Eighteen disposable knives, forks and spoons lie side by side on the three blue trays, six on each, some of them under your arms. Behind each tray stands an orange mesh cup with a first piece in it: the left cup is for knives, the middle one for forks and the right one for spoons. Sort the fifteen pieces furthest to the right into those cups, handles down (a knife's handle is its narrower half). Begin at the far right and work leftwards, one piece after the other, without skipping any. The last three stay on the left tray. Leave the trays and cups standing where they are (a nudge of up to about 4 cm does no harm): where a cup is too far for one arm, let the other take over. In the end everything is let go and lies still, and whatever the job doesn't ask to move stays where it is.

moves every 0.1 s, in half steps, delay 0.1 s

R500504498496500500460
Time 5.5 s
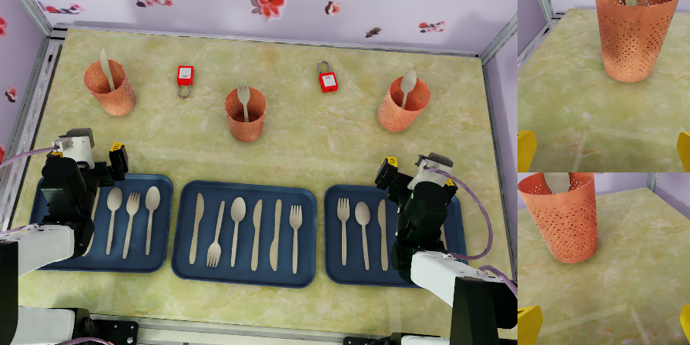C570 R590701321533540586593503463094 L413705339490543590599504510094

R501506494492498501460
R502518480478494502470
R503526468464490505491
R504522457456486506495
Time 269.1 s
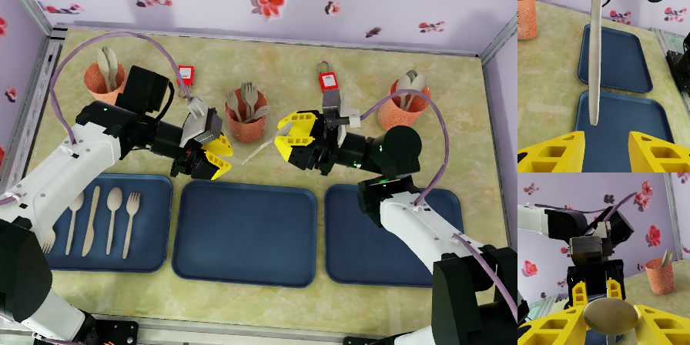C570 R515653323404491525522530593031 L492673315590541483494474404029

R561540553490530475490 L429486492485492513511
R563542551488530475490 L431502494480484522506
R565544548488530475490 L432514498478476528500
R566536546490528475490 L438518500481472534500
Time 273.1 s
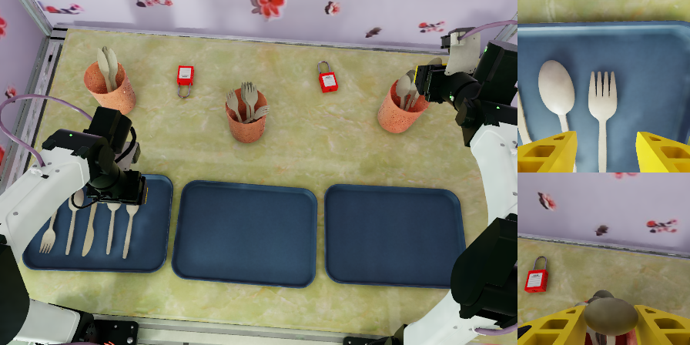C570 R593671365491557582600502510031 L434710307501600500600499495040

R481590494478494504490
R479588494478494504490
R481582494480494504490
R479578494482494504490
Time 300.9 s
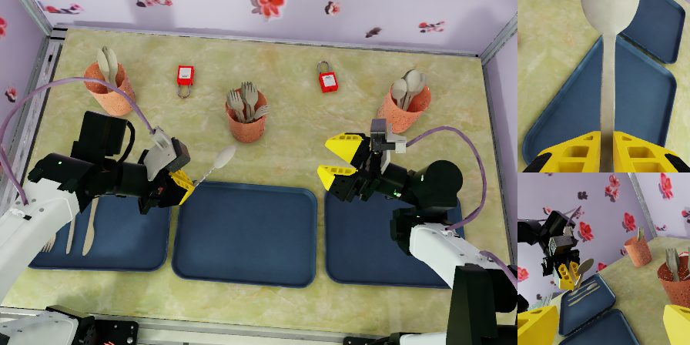C570 R533665317406494535528545585072 L475683306581559503530464412008

R446488527526482504500 L578454515522550454494
R466486521524492502500 L559466507517540462494
R471482509520496502500 L549476510513530469494
R474478500516496503500 L543484514510524475494
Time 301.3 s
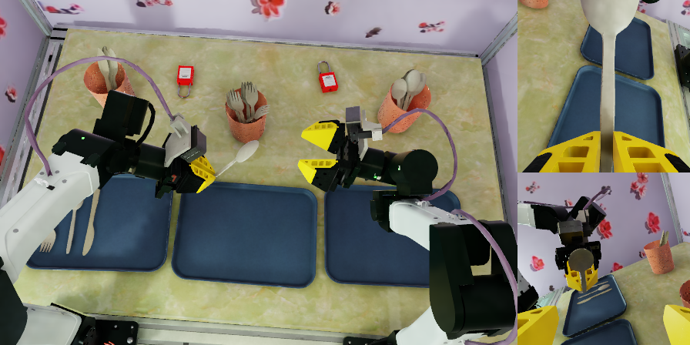C570 R524665320403490522517537591072 L486677308588547491507468405008

R472474497516496503500 L542488518508520479494
R476474498514496503500 L538494517506518481494
R482478502512500501500 L529496511505516484494
R488480503512502501500 L525498510505514484494
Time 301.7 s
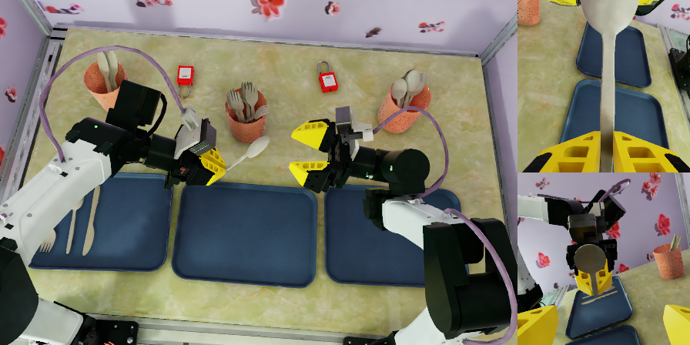C570 R519663319402489517512533593072 L490676311589544487500471404008

R490482503510502501500 L523500510503512486494
R490480505508502503500 L523502510501512486494
R490478503508502503500 L525502512501512488494
R492478505508502503500 L523504510501510488494
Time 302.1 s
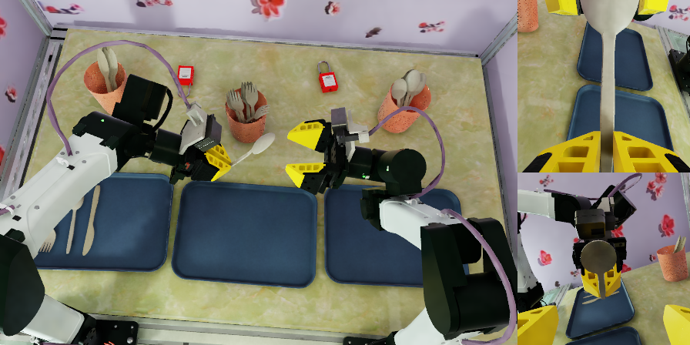C570 R518663318402489515510531594072 L493675313589543485497473404008

R494478505508502503500 L516504505499510488494
R499478508508504503500 L512506499499508488494
R499480508506504503500 L510506501499508488494
R499482506506504501500 L510506499499508488494
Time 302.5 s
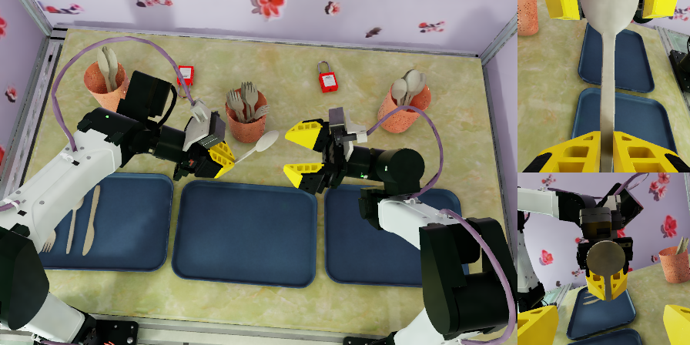C570 R517662318402488514510531595072 L494675313589542485496474404008

R499482506506504503500 L510506499499508488494
R501484506506504501500 L508506499499506490494
R500486504504504502500 L506502499499504492494
R500490502
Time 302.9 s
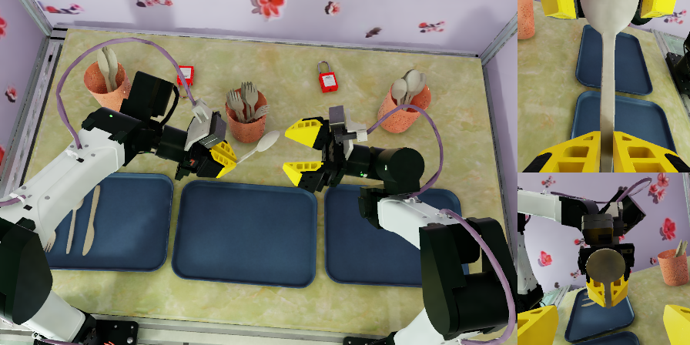C570 R517661318402487515510530595072 L495675314590539482493473404008

R500492500
R500494498 L498506498
R500496498 L498508496
L498510496
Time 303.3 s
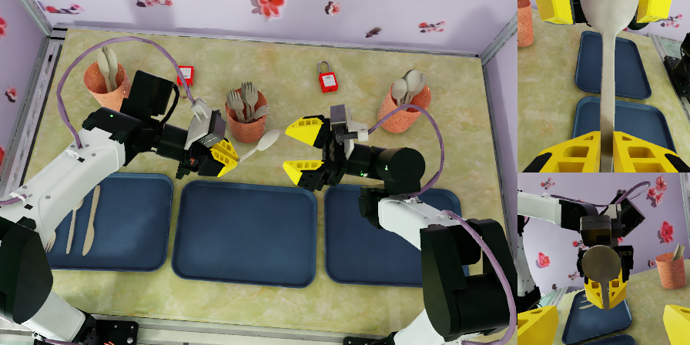C570 R517660318402487515511528595072 L496674314591537482491474404008

L496510496
L498508498
L498504498
L498504500
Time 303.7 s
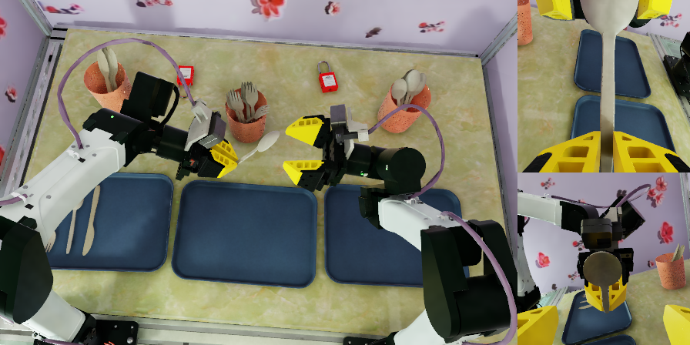C570 R517660318402487516511528595072 L496675313591537481491474404008

L498504500
hold
R486494499
R474488500
R476486502
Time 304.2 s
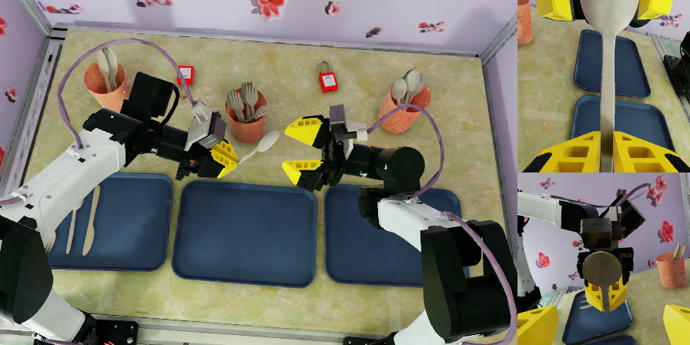C570 R516660318402487515511529595072 L496675313591537481491474404008

R478484506
R483488510
R481490508
R480488506
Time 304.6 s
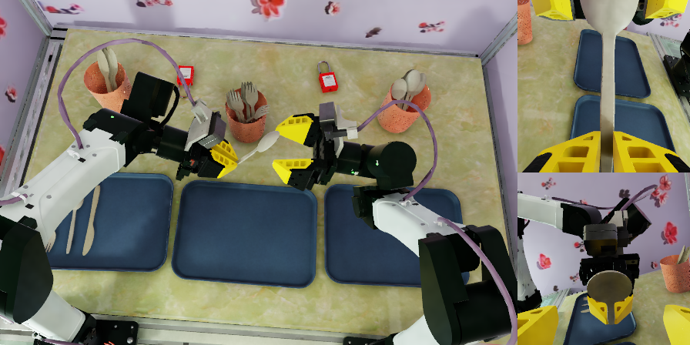C570 R512658318402487515510529595072 L496675313591537481491474404008

R486490505
R489490507502502500476
R489490507502502500477
R486488505502502500487
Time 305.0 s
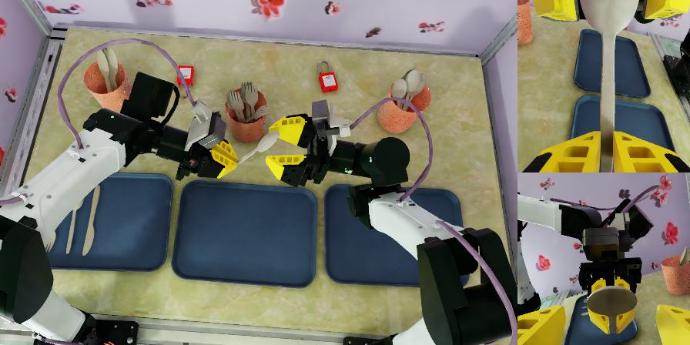C570 R509657319402487515511529595055 L496675313591537481491474404008

R490490503
R496492502
R500494504
R500494504
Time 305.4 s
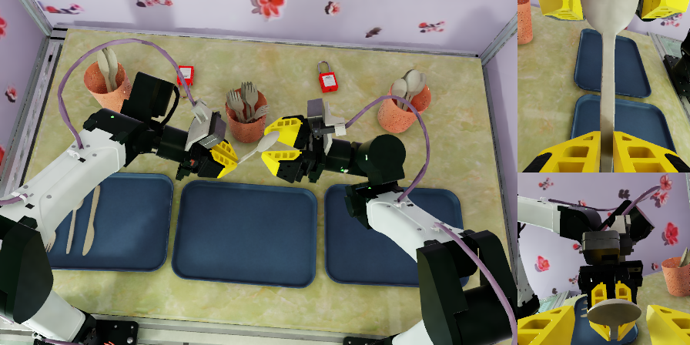C570 R507656319402488515511529595049 L496675313591537481491474404008

R500494502
R500494502
R500494502502500502460
R500496500502500502460
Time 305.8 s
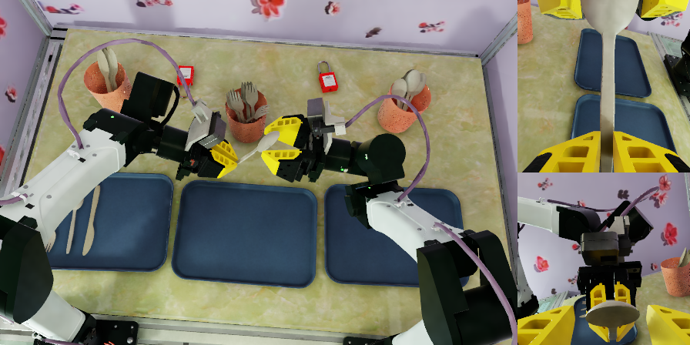C570 R507656319402488516512529595040 L496675313591537481491474404008

R500496500502498502469
R500496500502498500469
R500496500502498500469
hold
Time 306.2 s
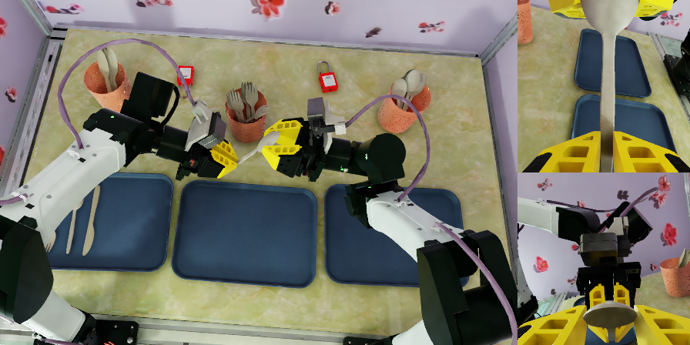C570 R507656319402488516512529595031 L496675313591537481491474404008

hold
hold
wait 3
L500500500500500502523
L500500500500500502523
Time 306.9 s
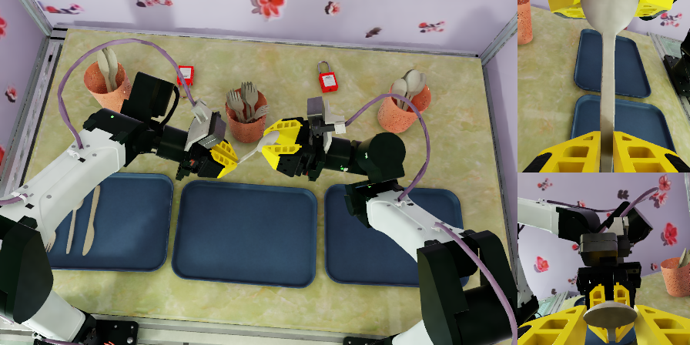C570 R507656319402488515511529595031 L496675313591537481491474404010

L500500500502500500517
R502516496494500499490
R512524505490504495490 L500496500
R523528512489510493490 L498496498
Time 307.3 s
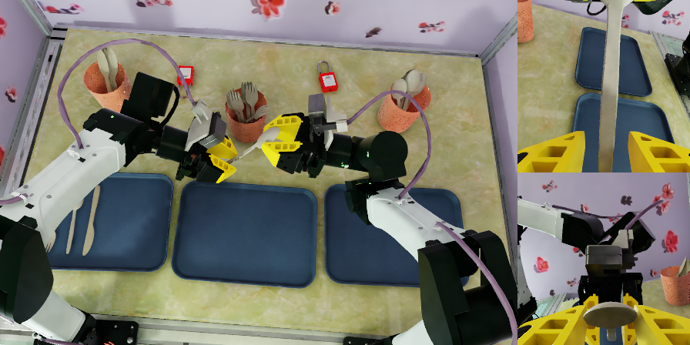C570 R507652320402486514511524596031 L495676314591538482492474404029

R543532526487516487490 L490494497500502500500
R560536537486522483490 L482490496500504500500
R570534542486528479490 L462482497
R579536551488534479490 L440472499496504500500
